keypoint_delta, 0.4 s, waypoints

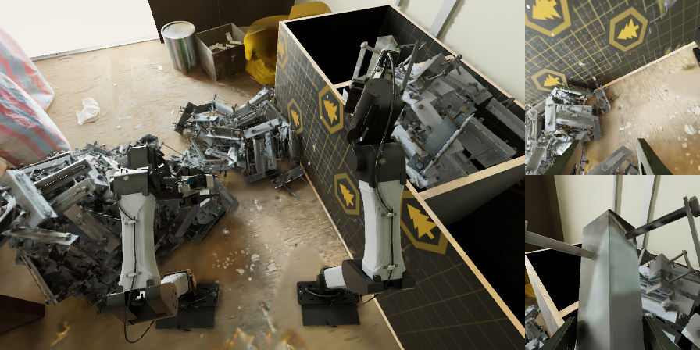R 267 389 517, 38 3 92, 92 -5 -38, 56. L -125 625 380, 86 41 31, 13 42 -90, 47. Camera 964, 1 83 56, 100 -1 0

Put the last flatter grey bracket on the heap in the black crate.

R535473540510484496497489499 L500500500499498504501502496
